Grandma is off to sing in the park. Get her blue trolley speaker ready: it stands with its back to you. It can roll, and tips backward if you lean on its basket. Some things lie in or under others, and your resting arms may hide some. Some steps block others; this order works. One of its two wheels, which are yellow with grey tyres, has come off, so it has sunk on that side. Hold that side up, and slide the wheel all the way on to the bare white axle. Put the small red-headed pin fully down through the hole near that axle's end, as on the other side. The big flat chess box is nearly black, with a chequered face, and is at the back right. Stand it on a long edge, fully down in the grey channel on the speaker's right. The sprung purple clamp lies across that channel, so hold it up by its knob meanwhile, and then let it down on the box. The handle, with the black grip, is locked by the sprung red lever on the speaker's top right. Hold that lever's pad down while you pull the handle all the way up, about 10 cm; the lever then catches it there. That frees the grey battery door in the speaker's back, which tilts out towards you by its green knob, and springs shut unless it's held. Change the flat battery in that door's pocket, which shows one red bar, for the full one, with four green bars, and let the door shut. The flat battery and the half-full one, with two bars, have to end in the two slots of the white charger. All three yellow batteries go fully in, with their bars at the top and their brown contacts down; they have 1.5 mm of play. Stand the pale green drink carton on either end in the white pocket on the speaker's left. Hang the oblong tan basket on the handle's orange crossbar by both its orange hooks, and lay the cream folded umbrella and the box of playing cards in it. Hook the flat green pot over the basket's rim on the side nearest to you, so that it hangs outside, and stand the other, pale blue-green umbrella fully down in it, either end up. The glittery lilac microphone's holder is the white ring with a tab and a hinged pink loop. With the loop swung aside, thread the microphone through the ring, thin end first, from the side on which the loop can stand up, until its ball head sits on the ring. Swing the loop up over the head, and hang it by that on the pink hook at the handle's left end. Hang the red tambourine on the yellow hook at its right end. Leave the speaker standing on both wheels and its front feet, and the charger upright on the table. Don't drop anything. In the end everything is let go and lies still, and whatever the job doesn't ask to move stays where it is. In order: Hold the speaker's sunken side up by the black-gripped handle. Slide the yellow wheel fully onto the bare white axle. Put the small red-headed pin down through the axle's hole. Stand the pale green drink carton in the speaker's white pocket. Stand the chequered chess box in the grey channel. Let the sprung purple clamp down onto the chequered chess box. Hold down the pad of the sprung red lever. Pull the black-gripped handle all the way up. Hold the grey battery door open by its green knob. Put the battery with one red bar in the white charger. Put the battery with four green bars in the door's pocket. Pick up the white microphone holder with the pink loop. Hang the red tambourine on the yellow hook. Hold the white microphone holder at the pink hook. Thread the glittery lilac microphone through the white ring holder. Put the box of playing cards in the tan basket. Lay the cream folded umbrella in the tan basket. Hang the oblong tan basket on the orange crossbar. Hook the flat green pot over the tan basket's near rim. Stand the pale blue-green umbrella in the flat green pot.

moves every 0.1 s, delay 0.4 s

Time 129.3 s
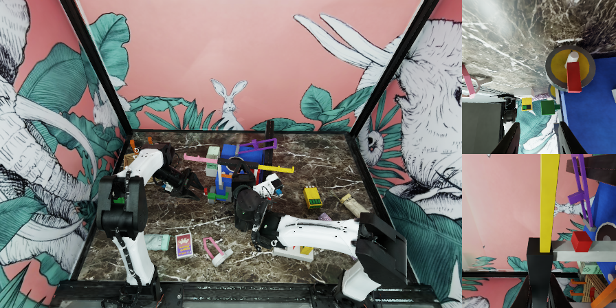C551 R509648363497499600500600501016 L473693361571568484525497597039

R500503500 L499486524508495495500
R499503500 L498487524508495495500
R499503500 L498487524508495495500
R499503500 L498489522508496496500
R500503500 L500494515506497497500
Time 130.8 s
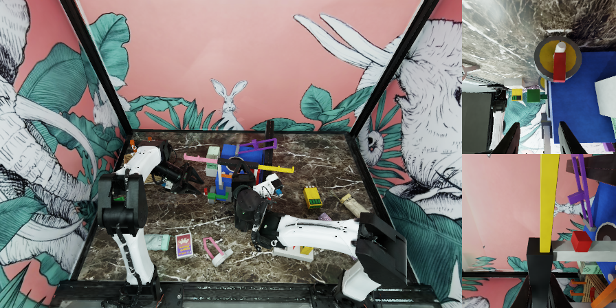C551 R509648363497499600500600501016 L473689366577563488517497599039

R501494499500500496519 L515513492
R502491484501500496512 L516509495
R502491469501500495500 L515508496
R503494458499498490500 L514507496
R503494451497497486500 L514506497
R506493463495496481500 L515505497
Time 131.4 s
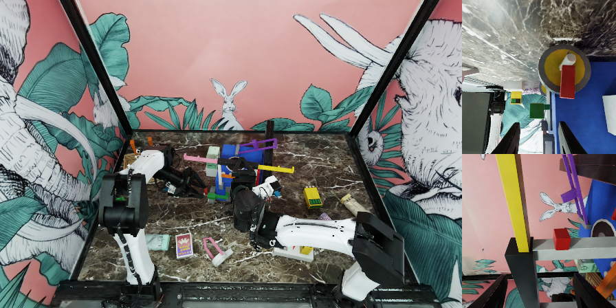C551 R508650363498501600496600499071 L476695364576563487515501599039

R507498476494496476500 L515505496
R505505486492496471500 L511503496
R502507488491494469500 L507500497
R499504486491492470500 L504497498
R499506485490491469500 L504496497
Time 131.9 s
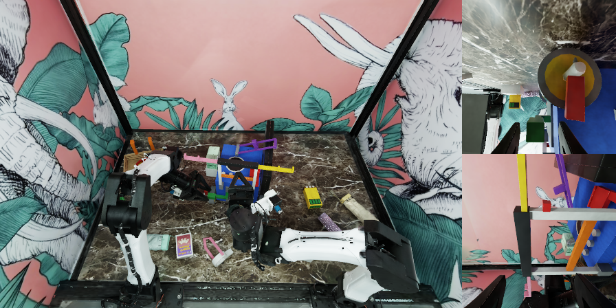C551 R507654350494507600508599494071 L481699364576564488515501599039

R498508485490490469500 L504496495
R498509485489490469500 L503496495
R497514486489489468500 L503496495
R497517485489489466500 L502495498
R498517485488489466500 L501495499
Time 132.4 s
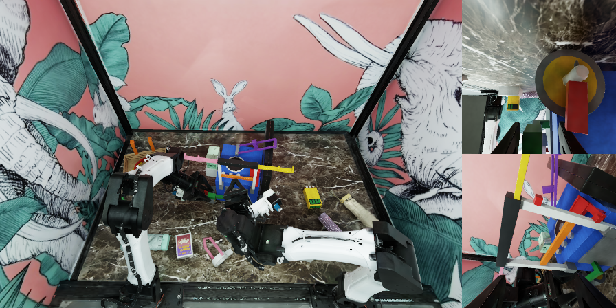C551 R506658347493521598537591483071 L482700364576564488515501599039

R498515485488489466500 L500497500
R498514484488489467500
R500514484489489467500
R501514484489488467500
R502513484488488467500
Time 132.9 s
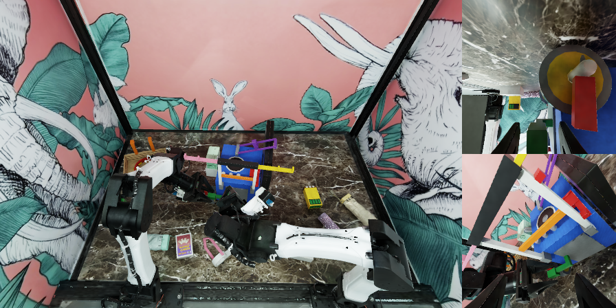C551 R503665344495536593564573475071 L483699363576564488515500599039

R502512484488488466500
R501511484488487466500
R504507486491489473500
R506505487492489474500
R505503488492490476500
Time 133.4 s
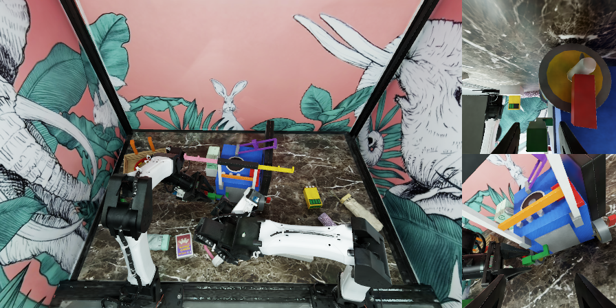C551 R501672340502551586585544472071 L483699363576564488515500599039

R502502488492489477500
R502500489494490480500
R504500489494490481500
R503499490494490481500
R502500489493490480500
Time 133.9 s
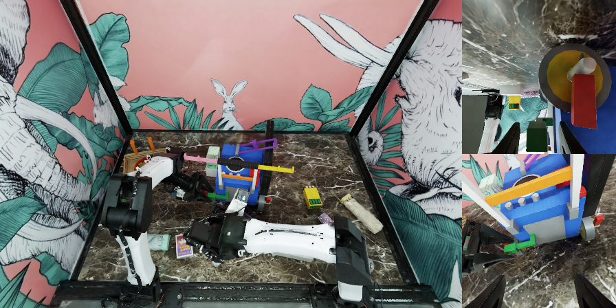C551 R500677338509558581594523474071 L483699363576564488515500599039

R502500489493490480500
R503498490495491483500
R505495492496492487500
R505492493497493489500
R504491494498493491500
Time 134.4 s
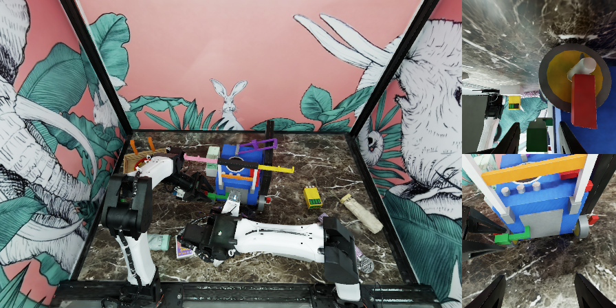C551 R499679337513561578597510476071 L483699363576564488515500599039

R503491494498493492500
R503492494498493492500
R502492495498494493500
R502492497499495495500
R501493499500497497500
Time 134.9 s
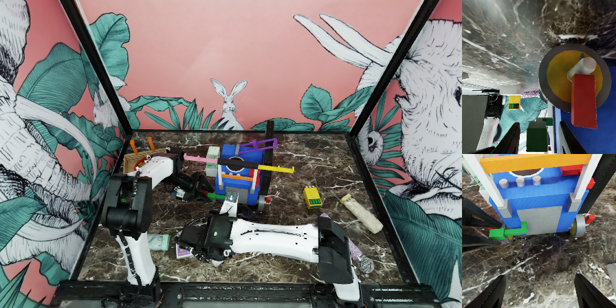C551 R500680336515562577598503478071 L483699363576564488515500599039

R502495499
R501495500
R500495500
R500495500
R500496501
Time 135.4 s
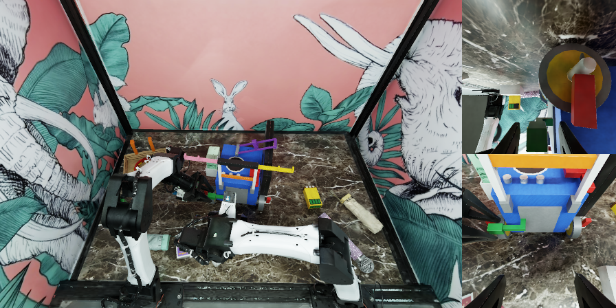C551 R501679335516562577598496483071 L483699363576564488515500599039

R500496501
R500497501
R499499501
hold
hold
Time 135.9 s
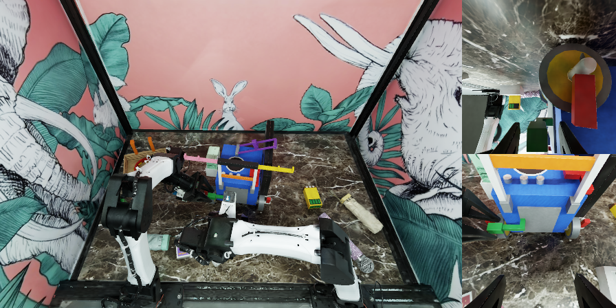C551 R501678335515562577599496483071 L483699363576564488515500599039

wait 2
L500501500500500500471
L500501500500500500471
L500500500500500500484
L501500501500500500493
L501500501500500500493
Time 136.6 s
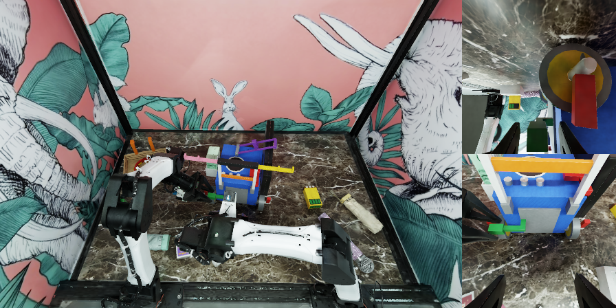C551 R501678335515562577599497483071 L483699363576564488515500599026

L500500501500500500493
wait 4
L500502497509499499490
L499504493517499498490
L499507490523499497490
L499508491525499497490
L499509491525499497490
L499509492525499497490
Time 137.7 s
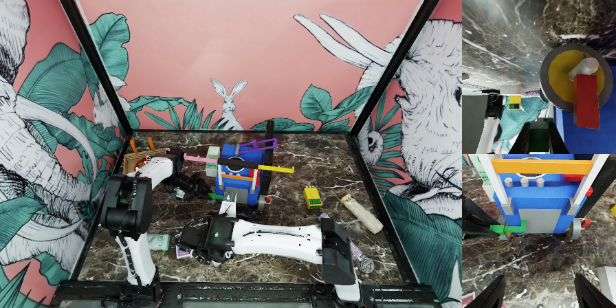C551 R501678335515562577598498483071 L482699362577563493515493599018

L499510493525499497490
L499510493525499497490
L499507496517499498490
L499507497516499498490
L499507498515499498490
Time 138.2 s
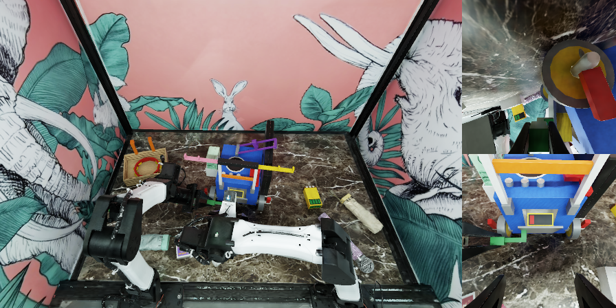C551 R501678335515562577598498483071 L482703357581557516513456589018

L499508496516499498490
L500508498517499498490
L500508498517499498490
L500508499517499498490
L500506500512499499490
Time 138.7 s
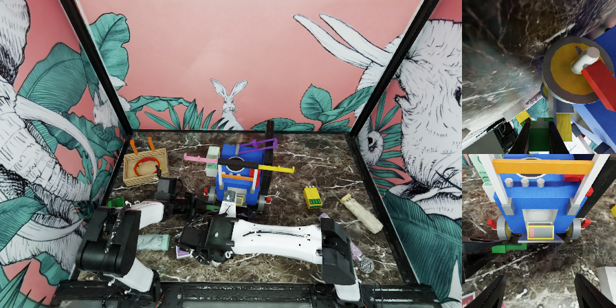C551 R501678335515562577598498483071 L482705355582550527512439579018

L500504500507499499490
L500502501503499500490
hold
hold
hold
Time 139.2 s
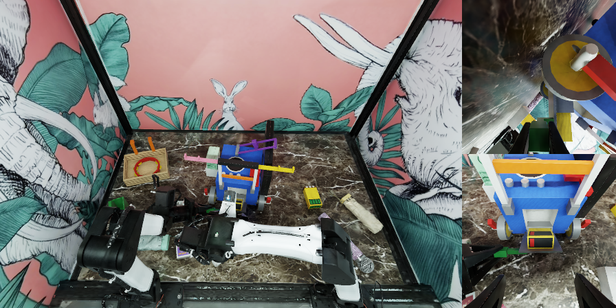C551 R501678335515562577598498483071 L481708353583543535510427567018

hold
hold
hold
hold
R503510509499499501500
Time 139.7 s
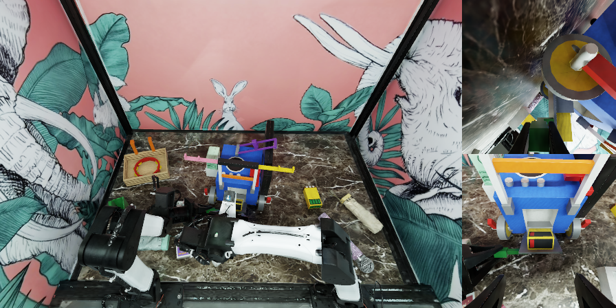C551 R500678335515562577598497483071 L481708353583542535510426566018

R505520519
R507530527498498502500
R507525530498498504500
R501514523498497506500
R495506517499495508500
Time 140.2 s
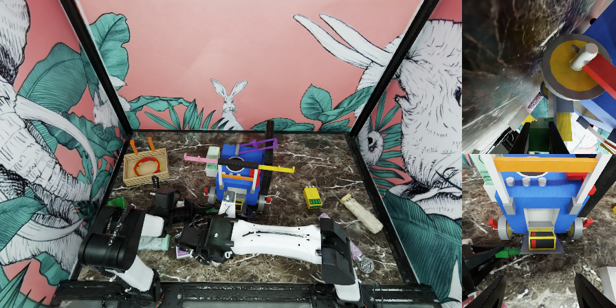C551 R501682336515562577599497483071 L481708353583542535509426566018

R494503514499495508500
R496504512498496506500
R496502509498496505500
R498501508498497504500
R499503505498497503500
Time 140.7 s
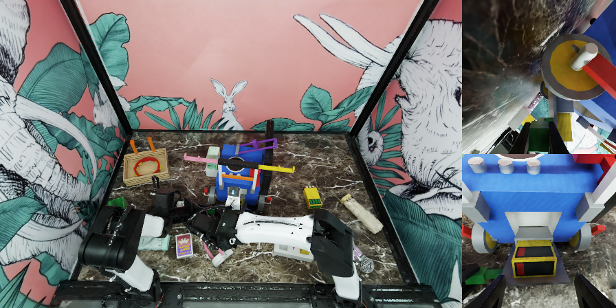C551 R505692347516562577598496483071 L481708353583542535509426566018

R499503505498497503500
R500503505497498503500
R501504505497498503500
R500505504497498502500
R500505502497497502500
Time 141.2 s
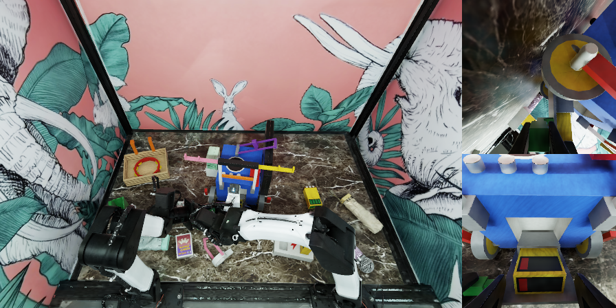C551 R504694351514562577599498484071 L481708353583542535509426566018

R499504500497497501500
R500504498497497501500
R500502498497498501500
R500502497497498501500
R500502497497498501500
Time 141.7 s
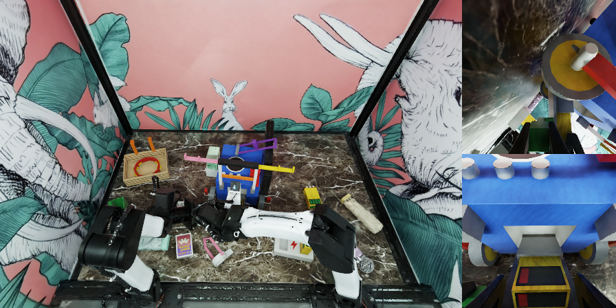C551 R505695353513562577599499484071 L481708353583542535509426566018

R501502498498498501500
R500499498
R501499498
R500498498
R501498498
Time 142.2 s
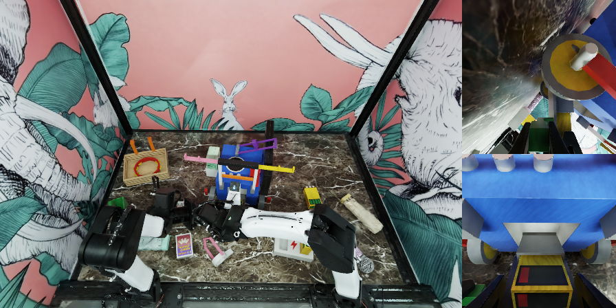C551 R504696353512563577599499485071 L482708353584542535509426566018

R501498499
R501498499
hold
hold
hold
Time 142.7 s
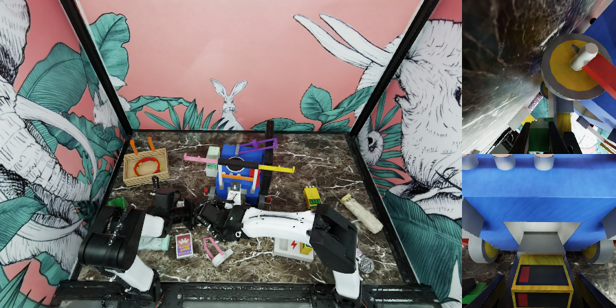C551 R504696353511564576599500486071 L482708353584542535509426566018

hold
R500499501500501500492
R500499501500501501492
R499499501501501501484
R499499501501501501484
R499499501501501501484
R499499501500501501484
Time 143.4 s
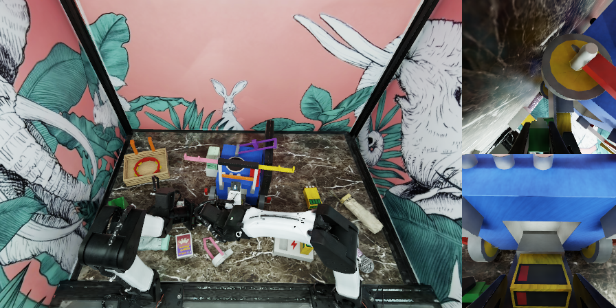C551 R505696353511564576599499486061 L482708353584542535509426566018

R499499501500501501492
R499499501501501501492
R499499501501500500492
hold
hold
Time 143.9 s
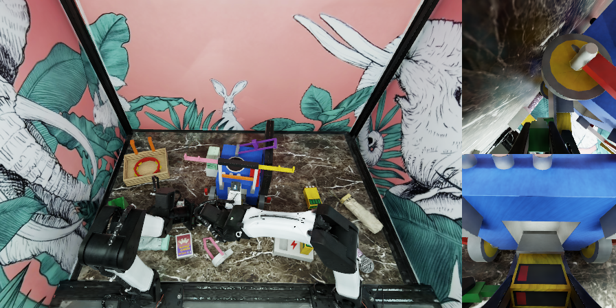C551 R505696353511564576599500486051 L482708353584542535509426566018

hold
R499496498
R499494495
R499491493
R499490491
R498488489
R499487488
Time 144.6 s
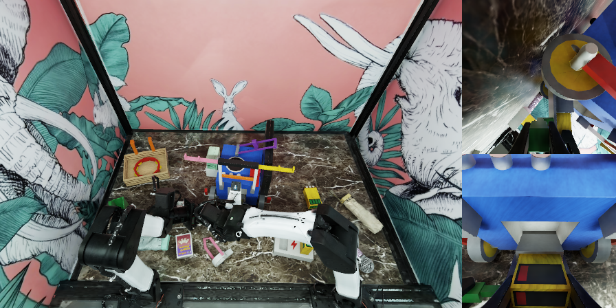C551 R505696353511564576599500485051 L482708353584542535509426566018

R499487488
R500486488
R500486488
R499485487
R499485487
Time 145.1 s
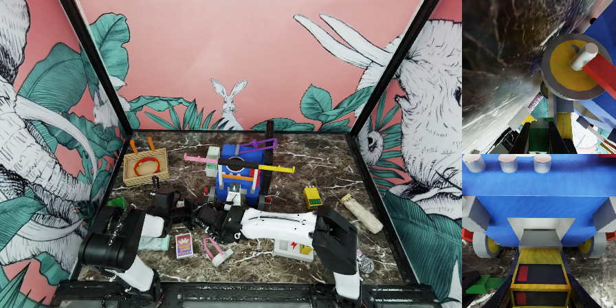C551 R504694350512564576599499485051 L482708353584542535509425566018

R499485487
R500485488
R500485488
R503482489500498502490
R506479491499496502490
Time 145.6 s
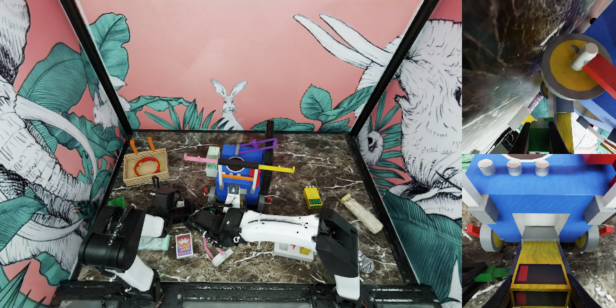C551 R503690346512564576599499485051 L482708353584542535509425566018

R508476492499494502490
R510479492498492501490
R511484492497490498490
R510487492496489497490
R513482489494484496490
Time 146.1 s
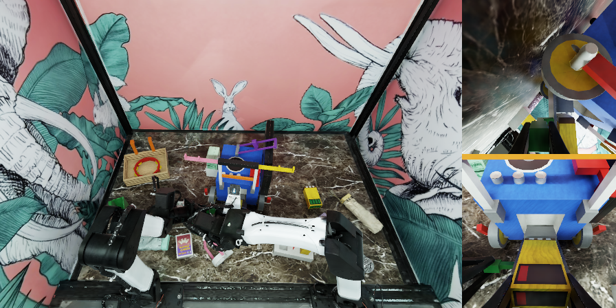C551 R504683344509564576599503486051 L482708353584542535509425566018

R516478486492479495490
R516480483490475493490
R514485484488473491490
R511498484487473487490
R509508483486472484490
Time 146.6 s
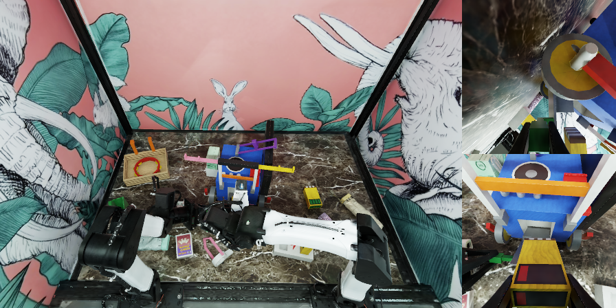C551 R510672339497568573600501503051 L482708353584542535509425566018

R508513482485472483490
R507512482485473484490
R508510483486473485490
R507507484486474486490
R507506485486474487490
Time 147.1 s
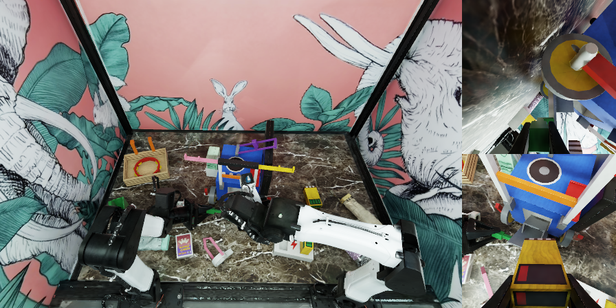C551 R514668336488577562596492528051 L482708353584542535509425566018

R507506486486474488490
R509510487486474487490
R511513488486473486490
R513515488486473486490
R514517488485473486490
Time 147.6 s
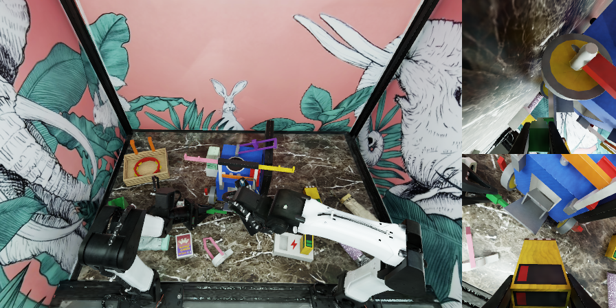C551 R519672332490588546582482554051 L482708353584542535509425566018

R516519487485473485490
R517520486485474484490
R520521484484474483490
R523522483484475483490
R525521484484477484490
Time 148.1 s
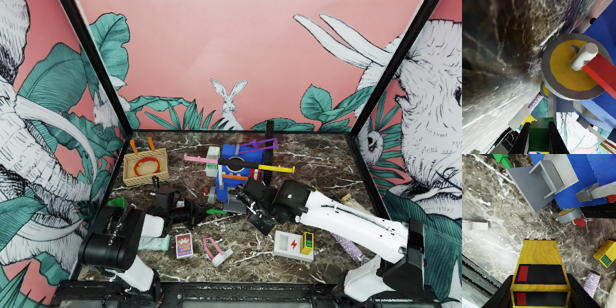C551 R526675330495595530562479576051 L482708353584542535509425566018

R525520484485480485490
R523519484486483486490
R518518486488487488490
R514518487489489490490
R512518489490492492490
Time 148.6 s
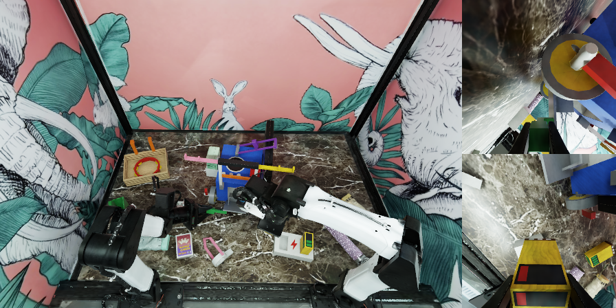C551 R534678328506598519537480591051 L482708353584542535509425566018

R511518490491493493490
R510518490491494493490
R510518491492494494490
R509518491492495494490
R508515492493496495490
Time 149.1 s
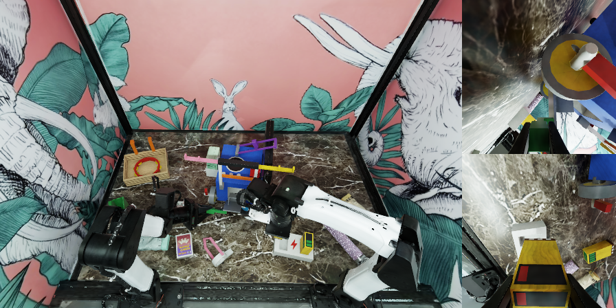C551 R539682326514598514525483595051 L482708353584542535509425566018

R504512493494497496490
R503510494494497497490
R503510494494497497490
R503510494494498497490
R503510494494498497490
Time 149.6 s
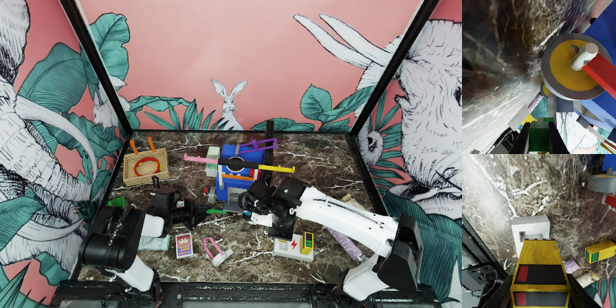C551 R541684325517598512522485596051 L482708353584542535509425566018

R502509494495499498490
R501506494496499499490
R500503496
R500501498
hold
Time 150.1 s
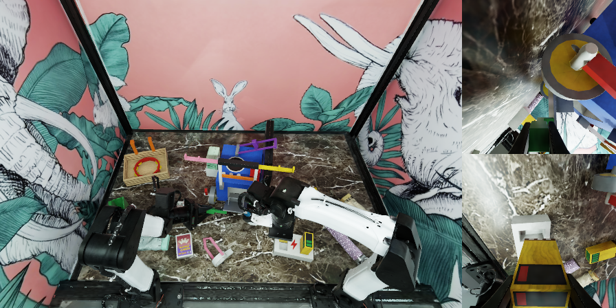C551 R541686325519598509520487597051 L482708353584542535509425566018

hold
hold
hold
R502503499
R503506499
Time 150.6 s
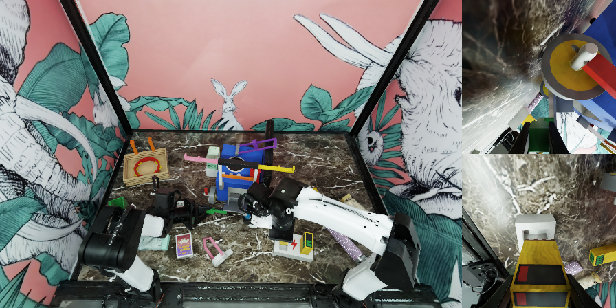C551 R541686324519598507519489598051 L482708353584542535509425566018

R503508499
R501506501
R499505502502500502490
R497505503503500503490
R497503503503500503490
R497500503503500503490
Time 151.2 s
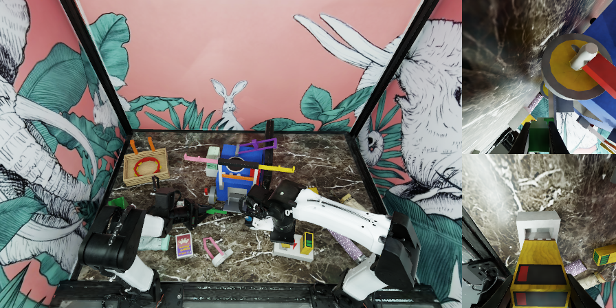C551 R543689323522597505519490598051 L482708353584542535509425566018

R496497503503500503490
R496497503502500503490
R497496502502500503490
R497496502502500503490
R498496502502500502490
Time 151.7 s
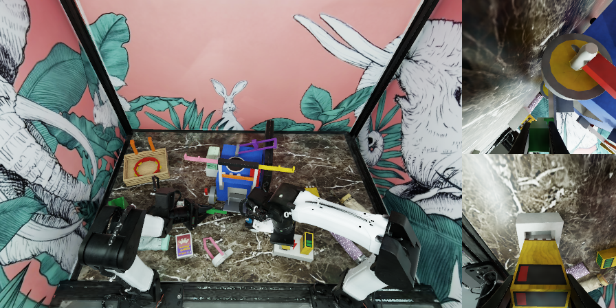C551 R543692323522597505519490598051 L482708353584542535509425566018

R499496501
R499497501
R499497501
hold
hold
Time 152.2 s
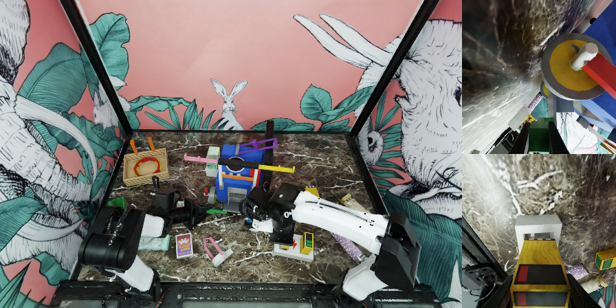C551 R543691323520598506519490598051 L482708353584542535509425566018

hold
R498500501
R497501501
R497504501
R497507502
R498507502
R499507500
R501507499
R500507497
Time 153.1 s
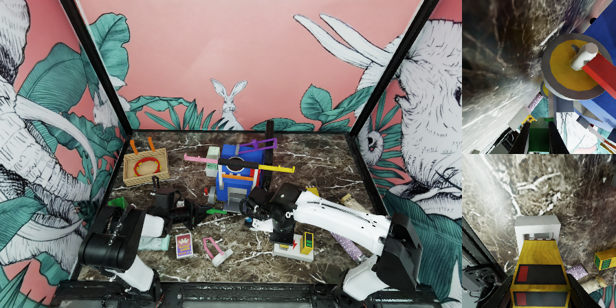C551 R542691324518598508520489597051 L482708353584542535509425566018

R499507496
R498507495
R497507495
R497507495
R498507496
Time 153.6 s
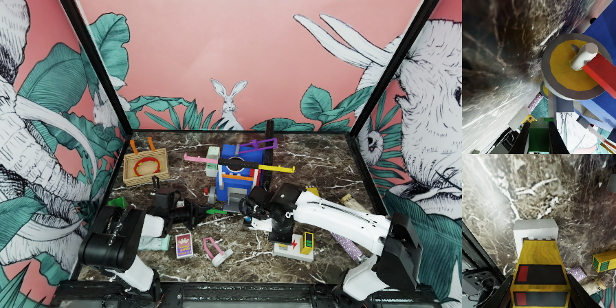C551 R542691324518598508520488597051 L482708353584542535509425566018

R499507497
R499507498
R499507498
R500506498
R500504499
R500503499
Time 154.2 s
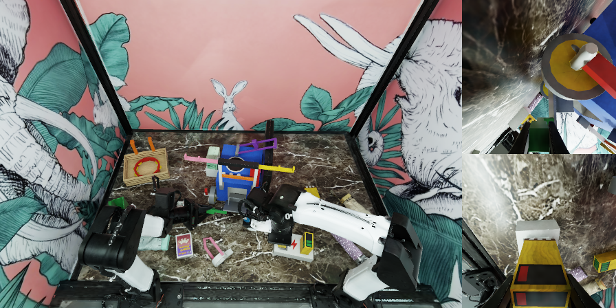C551 R541692323518598508520488597051 L482708353584542535509425566018

R500503499
R500503499
R500503499
R501503500
R501503500
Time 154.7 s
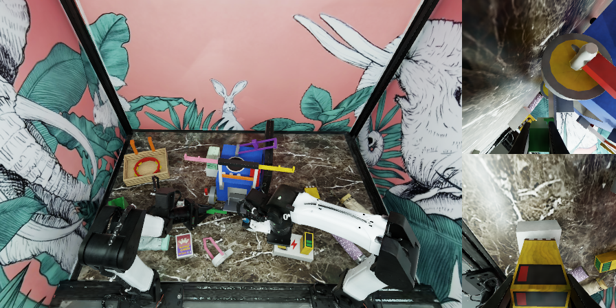C551 R541692323519598508520488597051 L482708353584542535509425566018

R500503500
R500503499
R501503500
R501501500
R502499499
R504499500
R506499500
R506501500
R506502499
R505504499
R505505499
R505507499
R505508499
R505508499
R505508499
R505508499
R505508499
R505508499
R505508499
R505508499
R505508499
R505508499
R505508499
R505508499
R505508499
R505508499
R503501500
R501494500
R502494500
R504494501
R506494501
R508494500
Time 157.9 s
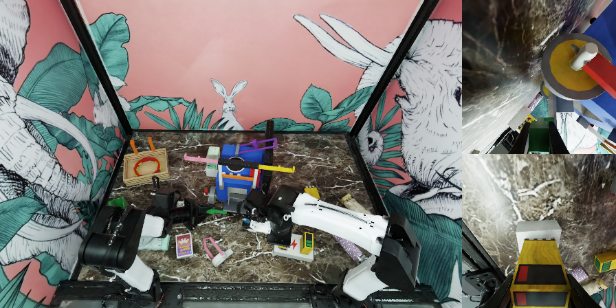C551 R541692323519598508520488597051 L482708353584542535509425566018

R507494500
R507494499
R507494500
R507494499
R507494499
R507494499
R506494499
R505495499
R502495500
R500497500
hold
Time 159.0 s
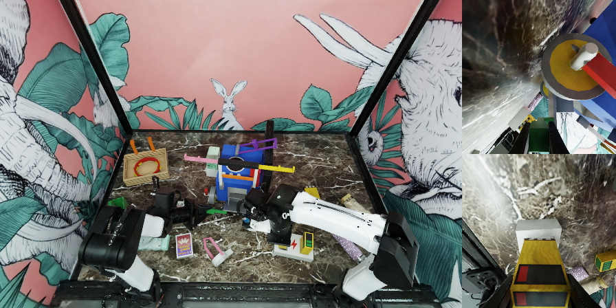C551 R542692323521598507520489597051 L482708353584542535509425566018

hold
hold
hold
hold
hold
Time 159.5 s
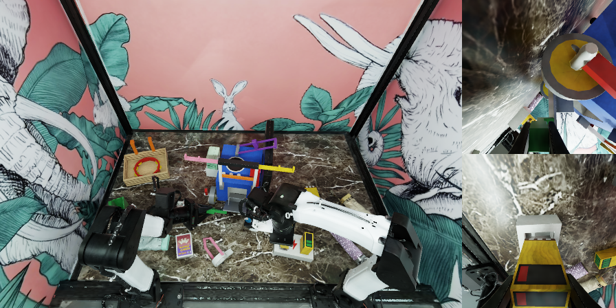C551 R542691323520598507519489597051 L482708353584542535509425566018

hold
R497502502
R496504502
R496506502
R496509502
R498511502
R498512501
R498509501
R498507501
R498506502
R498505501
R499505501
